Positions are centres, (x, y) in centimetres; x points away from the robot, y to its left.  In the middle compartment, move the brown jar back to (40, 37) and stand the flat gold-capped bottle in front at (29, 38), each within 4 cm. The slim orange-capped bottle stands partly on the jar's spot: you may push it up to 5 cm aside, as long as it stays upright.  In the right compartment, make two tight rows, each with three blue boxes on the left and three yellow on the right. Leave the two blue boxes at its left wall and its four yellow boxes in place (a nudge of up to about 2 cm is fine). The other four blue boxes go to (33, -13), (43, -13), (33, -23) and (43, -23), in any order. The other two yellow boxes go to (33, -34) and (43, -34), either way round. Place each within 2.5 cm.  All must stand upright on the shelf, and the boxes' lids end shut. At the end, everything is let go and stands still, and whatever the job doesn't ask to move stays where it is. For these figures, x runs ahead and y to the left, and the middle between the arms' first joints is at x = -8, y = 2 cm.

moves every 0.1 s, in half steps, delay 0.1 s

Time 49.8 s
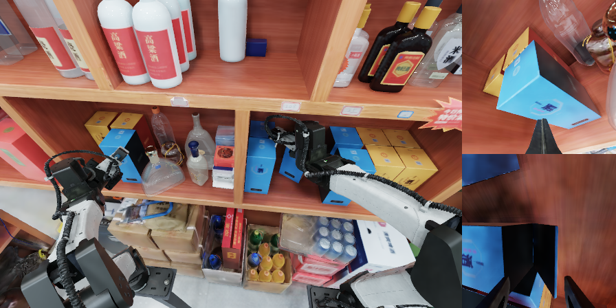C547 R559619381528533590524407527048 L394632367495531595568570481000

R497544488527522572484
R493528493536524579476
R493520495540526582484
R493518495540526584476
R494516497541526586484
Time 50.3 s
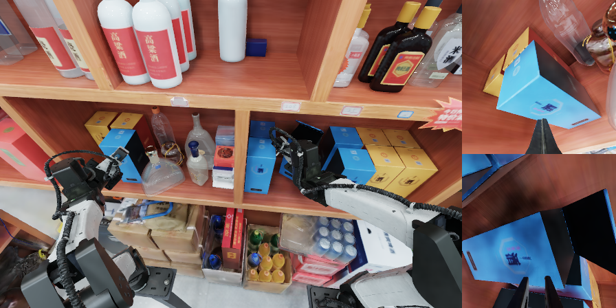C547 R559634376527536589559421514004 L394632367495531595568570481000

R500502522534520565500
R506490546526514544500
R512484563521508528500
R515490573514504519500
R517478571513500515500
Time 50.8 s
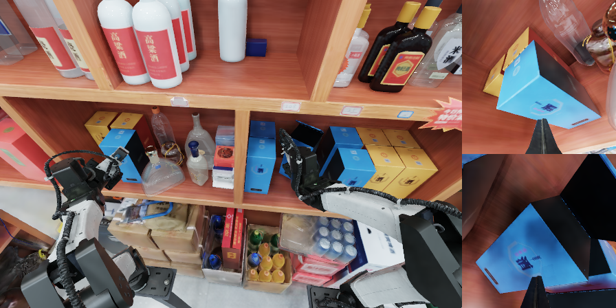C547 R561638379529534589576435500000 L394632367495531595568570481000

R510468565513498515500
R503460552513496513500
R500452544513496511500
R502440540511496509500
R503430536509498507500
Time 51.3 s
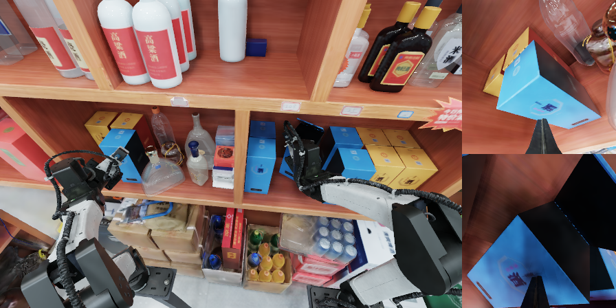C547 R562634384528533590578437499000 L394632367495531595568570481000

R507422533509498507500
R511416531509498507500
R517408534513500507500
R522402538517502508500
R528394539519502508500
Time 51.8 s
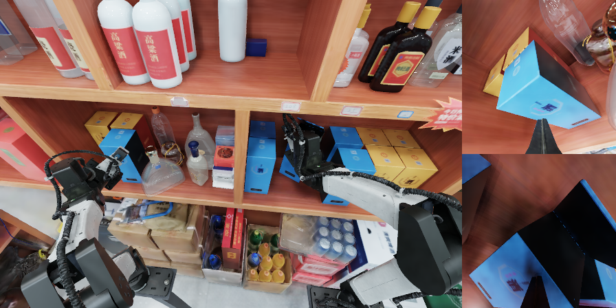C547 R561630385525539589577437505000 L394632367495531595568570481000

R532386543523504510500
R532390541527506509500
R534394541531508509500
R522398522527502487500
R509400505521494466500
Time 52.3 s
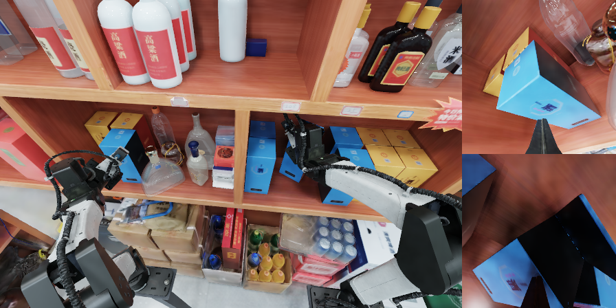C547 R561629386523543587576436512000 L394632367495531595568570481000

R499400492515488448514
R490408479510486439507
R488430485505484443521
R489456495499484448515
R500474502495486452529
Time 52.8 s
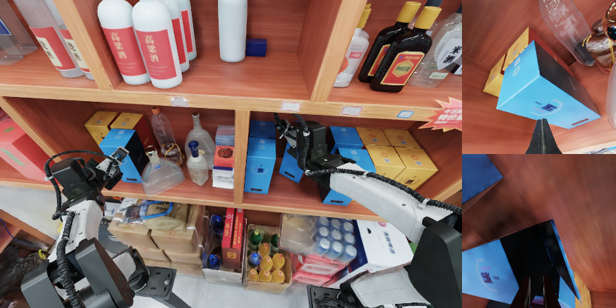C547 R559619382526535590549415519023 L394632367495531595568570481000

R500480504494488454520
R498480502494486454529
R496480502494486456520
R496480502497490468510
R498482502500494482500
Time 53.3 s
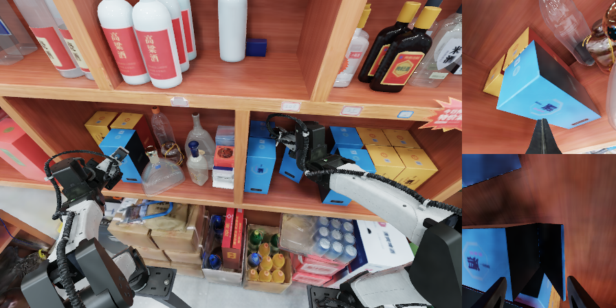C547 R559618382527534590522407529061 L394632367495531595568570481000

R498482504503496492500
R498482504
R498482504
R500482504506500501500
R498482504506500501500
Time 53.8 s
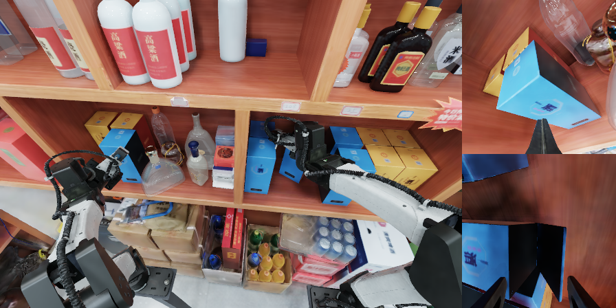C547 R559618382527534590518406530061 L394632367495531595568570481000

R498482504506500503500
R498482504506500503500
R498482504506500503500
R498482504506500503500
R498482504506500503500
R498482504506500503500
R498482504506500503500
R498484504506500503500
R498484504506500503500
R498486504
R498488504
R498488504
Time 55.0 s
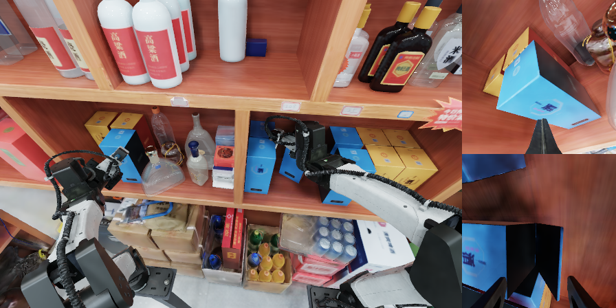C547 R559617382527533590518406529061 L394632367495531595568570481000

R500490504
R500492502
R500492502
R500494502
R500494502
R500494502
R507496507
R515496515500498500500
R527498532498498500500
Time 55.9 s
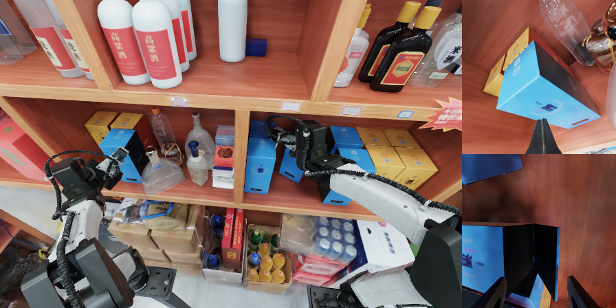C547 R559617382527532591518406528061 L394632367495531595568570481000

R533502547
R536506561496498502500
R529522568492494501500
R513534553488492499500
R506542542488490499486
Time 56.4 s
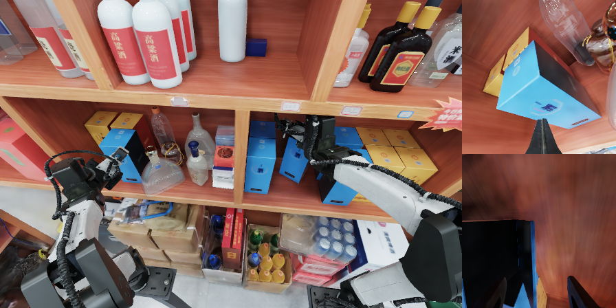C547 R567613390530531590521406526061 L394632367495531595568570481000

R503544536490492499486
R501552528492492499472
R498554524492494499479
R496552517494494501490
R495560513492494499481
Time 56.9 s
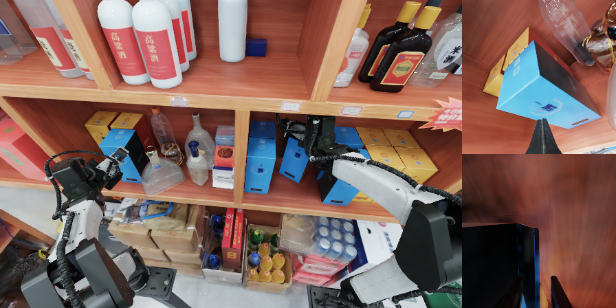C547 R568615392528531591520406526028 L394632367495531595568570481000

R495570509488494499481
R495576509486494497491
R495566509490496499500
R495562511490496499490
R497562510490496499490
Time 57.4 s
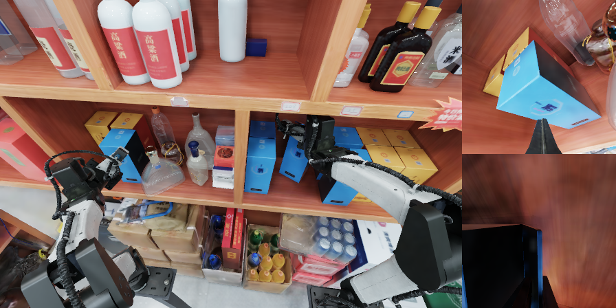C547 R567618392527531591521406526009 L394632367495531595568570481000

R499548512492498499494
R499526514
R501526514
R501526514
R499526510
R499526508
R499526508
R501524508
R501524508
R503524508
R503526510
R503524510
R501526508
R501526508
R501526508
R501526508498498498527
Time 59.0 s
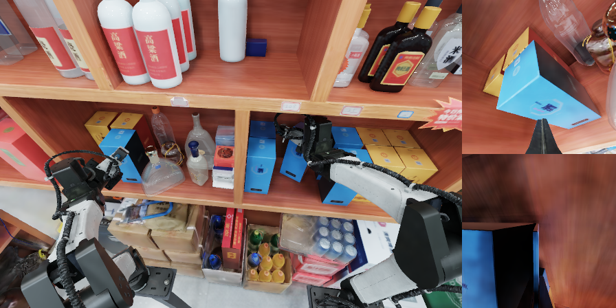C547 R567621392526534590520407530004 L394632367495531595568570481000

R501524508498498498527
R501526508498498498519
R500534504492498497500
R500540502490498497500
R500542502490498497500
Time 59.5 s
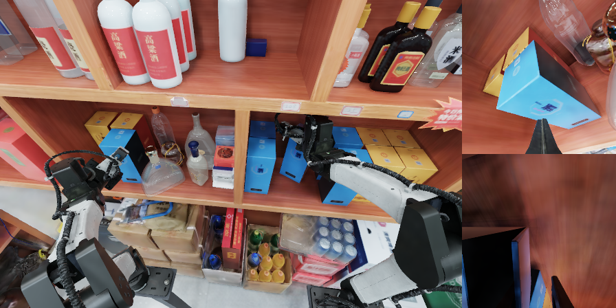C547 R566619393526531592521406526030 L394632367495531595568570481000

R507540509490498497500
R511538513490498497500
R514536519488498497500
R514536517488498497500
R512532519490498497500
R508524521492496499500
R510520525492496499500
